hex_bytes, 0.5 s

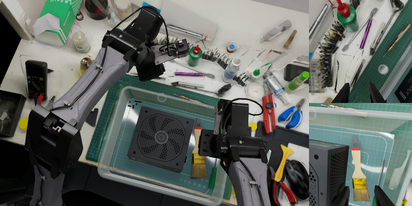R 152 872 156, -13 96 24, 98 17 -11, 40. L 8 847 371, 35 92 19, 27 9 -96, 32. Camera 963, 0 96 29, 100 0 0

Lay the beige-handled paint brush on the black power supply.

8167FB87B7F980280793E8A97B0A0F73F7FBA25BEF
